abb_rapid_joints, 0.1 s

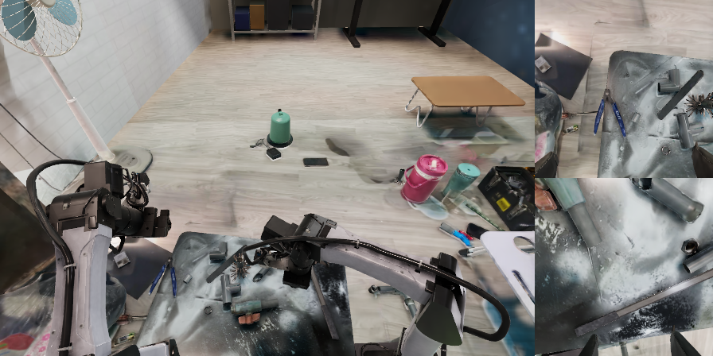R joints 57 102 92 -77 3 -19, 193 -27 150, 8 4 -100, 97 -24 6, 48. L joints 12 77 98 -85 7 11, 271 345 296, 45 -3 -89, -2 -100 3, 92. Camera -84 55 848, 68 -2 -73, -3 -100 0
T_ROB_R: MoveAbsJ [56.7,101.8,92.4,-76.7,2.8,-19.1], vmax, fine, tool0;
T_ROB_R: g_MoveTo 48.1;
T_ROB_L: MoveAbsJ [11.5,77.0,97.8,-85.3,7.2,11.1], vmax, fine, tool0;
T_ROB_L: g_MoveTo 91.8;

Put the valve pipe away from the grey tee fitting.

T_ROB_R: MoveAbsJ [60.6,107.2,96.5,-75.3,1.8,-23.6], vmax, fine, tool0;
T_ROB_R: g_MoveTo 47.2;
